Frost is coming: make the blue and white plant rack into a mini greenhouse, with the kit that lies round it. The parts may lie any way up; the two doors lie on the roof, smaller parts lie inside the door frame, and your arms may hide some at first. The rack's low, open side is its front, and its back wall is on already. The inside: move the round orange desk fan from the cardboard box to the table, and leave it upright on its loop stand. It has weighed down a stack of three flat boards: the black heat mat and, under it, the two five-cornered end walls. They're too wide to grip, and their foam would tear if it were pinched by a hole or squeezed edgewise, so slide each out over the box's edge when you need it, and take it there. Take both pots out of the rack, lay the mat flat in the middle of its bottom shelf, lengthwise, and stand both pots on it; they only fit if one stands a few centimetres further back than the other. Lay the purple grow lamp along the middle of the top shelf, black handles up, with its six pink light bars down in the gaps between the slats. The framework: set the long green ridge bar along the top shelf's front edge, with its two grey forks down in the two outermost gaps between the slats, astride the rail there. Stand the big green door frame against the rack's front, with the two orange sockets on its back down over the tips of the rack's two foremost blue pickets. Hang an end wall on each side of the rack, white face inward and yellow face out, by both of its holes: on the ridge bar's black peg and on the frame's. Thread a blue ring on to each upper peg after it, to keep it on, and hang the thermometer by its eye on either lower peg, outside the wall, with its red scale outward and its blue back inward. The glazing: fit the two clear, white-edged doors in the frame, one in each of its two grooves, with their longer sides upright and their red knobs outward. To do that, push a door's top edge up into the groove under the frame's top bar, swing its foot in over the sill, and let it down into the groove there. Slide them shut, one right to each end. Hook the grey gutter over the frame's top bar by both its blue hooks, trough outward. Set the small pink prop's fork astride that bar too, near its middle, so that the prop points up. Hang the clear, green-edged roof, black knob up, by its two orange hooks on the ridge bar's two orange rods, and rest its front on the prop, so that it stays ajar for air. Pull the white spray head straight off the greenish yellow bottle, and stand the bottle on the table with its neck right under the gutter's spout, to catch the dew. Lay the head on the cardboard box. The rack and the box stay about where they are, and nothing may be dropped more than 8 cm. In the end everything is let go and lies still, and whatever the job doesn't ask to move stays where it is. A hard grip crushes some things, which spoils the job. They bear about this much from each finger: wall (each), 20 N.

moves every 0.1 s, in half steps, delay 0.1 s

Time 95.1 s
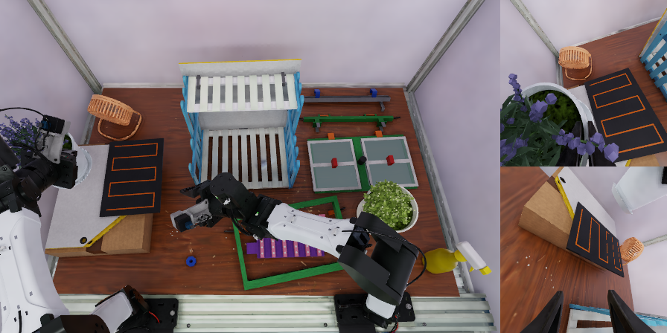C565 R457686312414545523484432572051 L397653330499565576596522482009

R453494483548450528500
R456496485550452529500
R461496485551452532500
R462496486551454532500
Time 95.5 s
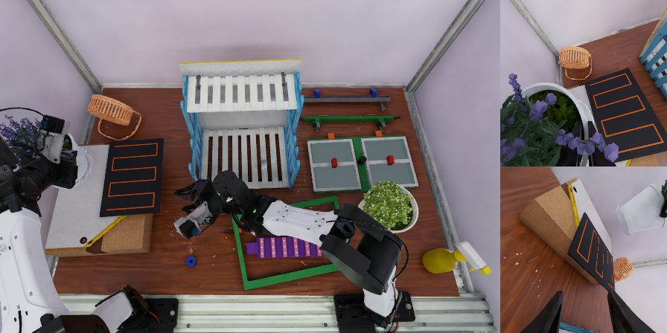C565 R453689312407535513476417550051 L397653330499565576596522482009

R469496487553454533500
R470494488553454533500
R472492489555456534500
R474490489557456535500
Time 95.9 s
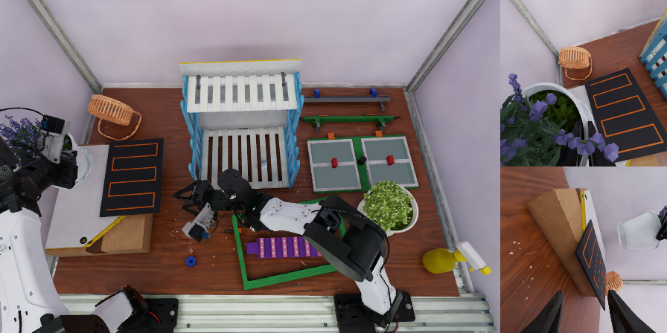C565 R451693314404526504476407528051 L397653330499565576596522482009

R477486488549464531500
R479484488539470526500
R481486488531476524500
R482490491525478521500
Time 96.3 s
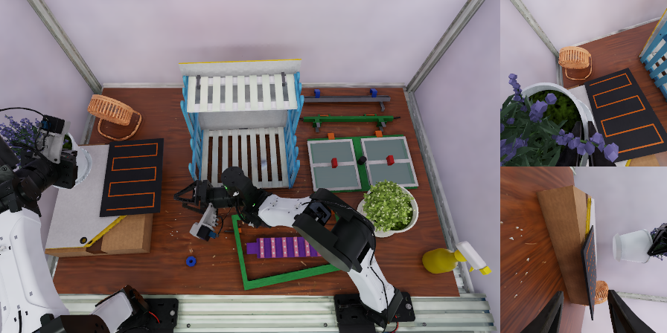C565 R450695315402520497480402509051 L397653330499565576596522482009

R483498494522482518500
R486500493519484516500
R485494490515484514500
R484490488511486514500
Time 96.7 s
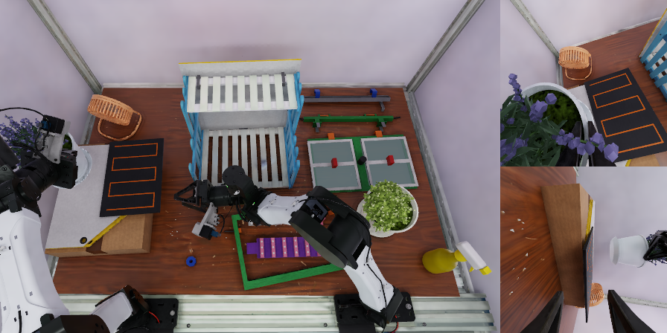C565 R450696316402517495483402501051 L397653330499565576596522482009

R484488488509486513500
R484490488507488512500
R484492488507488512500
R488494488505490512500
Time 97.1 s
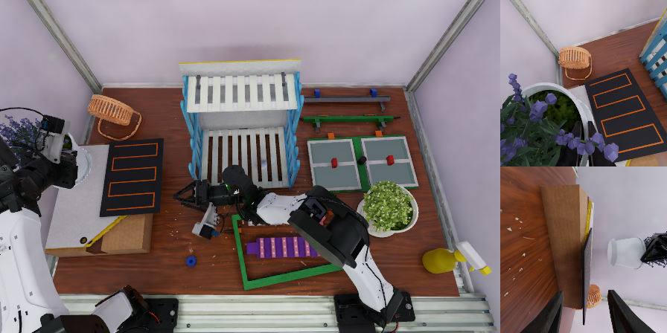C565 R449696315401515493485401499051 L397653330499565576596522482009

R492494489505492509500
R495490493504496506500
R496488498
R498494499
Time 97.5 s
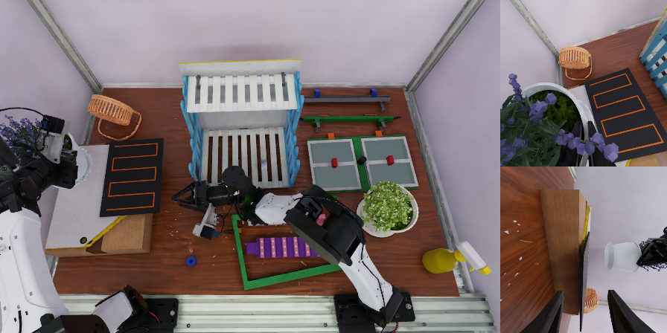C565 R449696315401512490488401496051 L397653330499565576596522482009

hold
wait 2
R488506501
R479508501496502498500
R473510500495502497500
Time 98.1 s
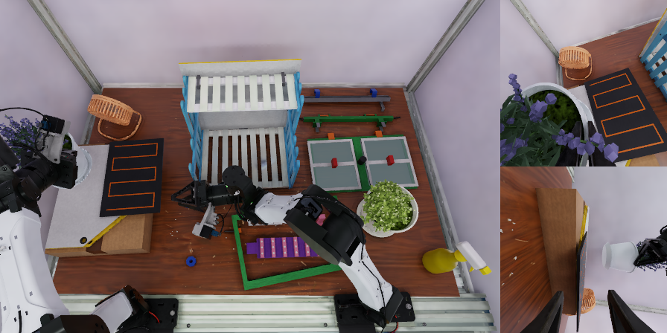C565 R448694315401510490490401495051 L397653330499565576596522482009

R475518497494502495500
R479524497492504494500
R480524499493504492500
R481524502493504492500
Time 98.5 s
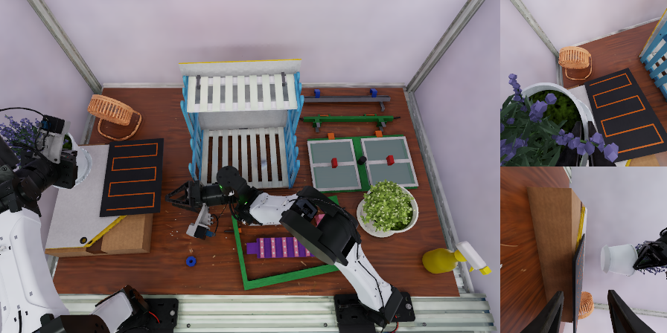C565 R444694314401509489491401495051 L397653330499565576596522482009

R480522504493504492500
R486522502492504494500
R490522502492504494500
R496522500493504492500
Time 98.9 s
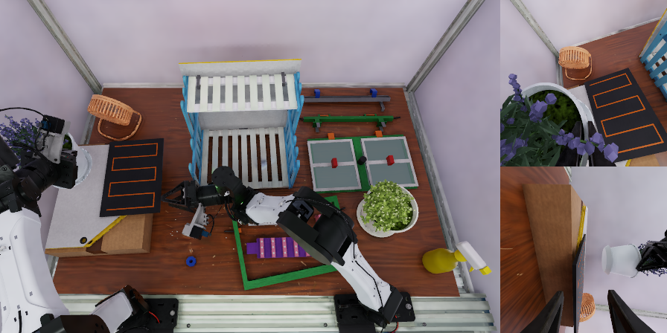C565 R442695314401510489491401496051 L397653330499565576596522482009

R496518503495504493500
R496516503496504496500
R497512501496504496500
R497512501496502496500
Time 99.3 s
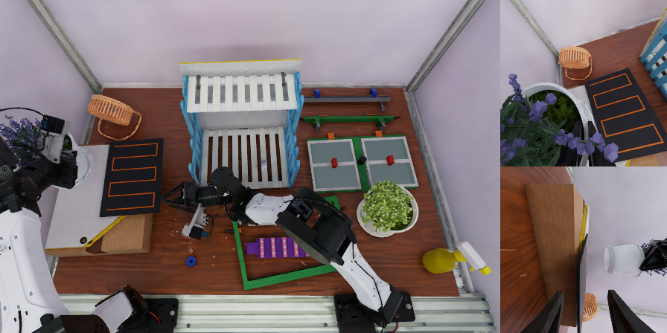C565 R441696314401511490489401497051 L397653330499565576596522482009

R498510499
R500506500
R500504500
hold
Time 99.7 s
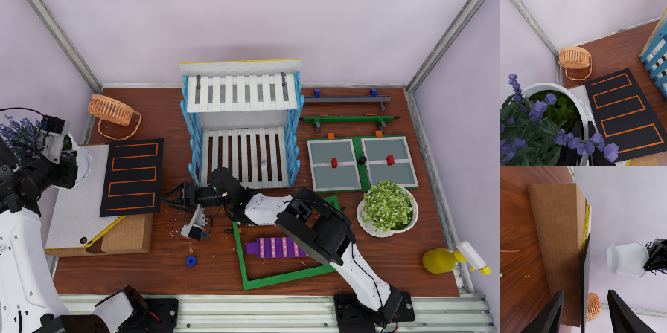C565 R441697314401512490488401499051 L397653330499565576596522482009

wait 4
R488504501
R477508502500502500500
R472512502
R480512499
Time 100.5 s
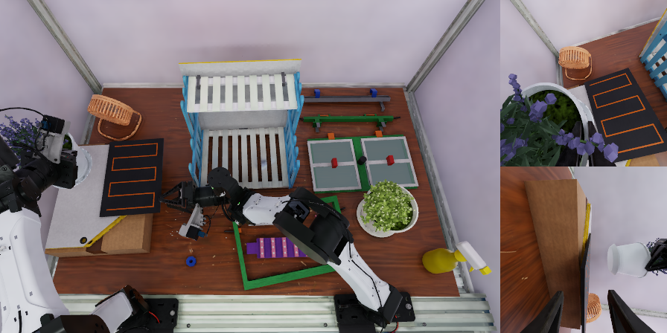C565 R440697315401512490488401499051 L397653330499565576596522482009

R485506499
R486502502
R483498503
R482498500502500501500
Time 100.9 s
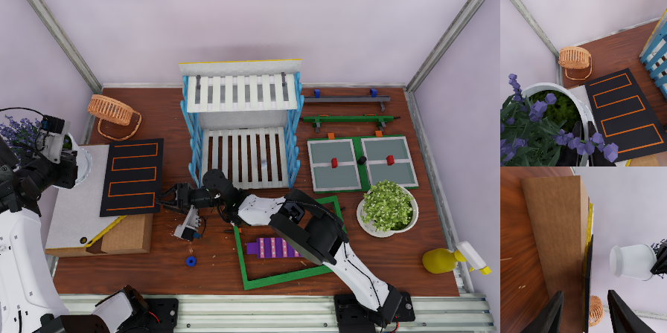C565 R436699314401512491488401499051 L397653330499565576596522482009

R481502497
R484502497
R490504497
R496502500
